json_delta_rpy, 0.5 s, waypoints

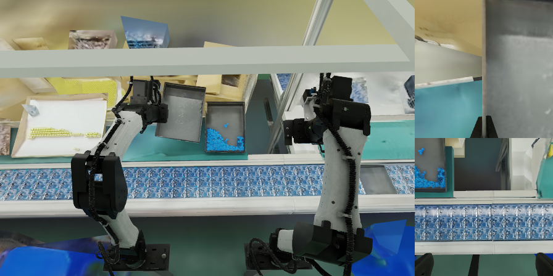R 273 -281 284, 44 -1 -90, -1 -100 1, 94. L 472 173 163, 65 -14 -75, -14 -99 6, 2. Camera -134 -6 866, 57 0 -82, -1 -100 -1

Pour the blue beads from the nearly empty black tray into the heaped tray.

{"right": {"position": {"x": 0.0, "y": 0.0, "z": 0.1}}, "left": {"position": {"x": -30.8, "y": 9.3, "z": -70.0}, "rotation": {"roll": -6.7, "pitch": 7.5, "yaw": 4.0}, "grip": 0.00}}
